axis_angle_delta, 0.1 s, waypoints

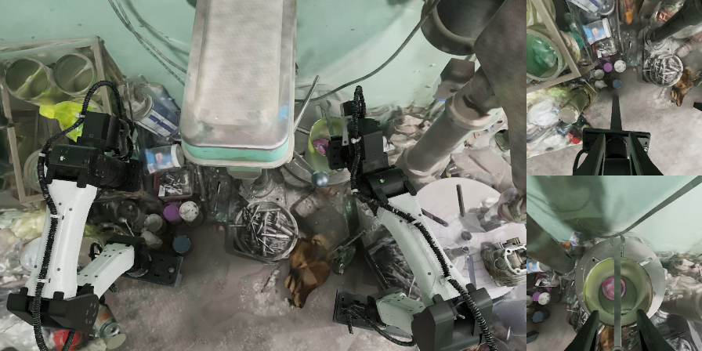R 357 -132 206, 69 27 -67, 35 -94 -2, 36. L 167 324 196, 24 2 -97, 9 -100 0, 23. Camera -70 -34 1041, 34 7 -94, 20 -98 0

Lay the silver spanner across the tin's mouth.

done
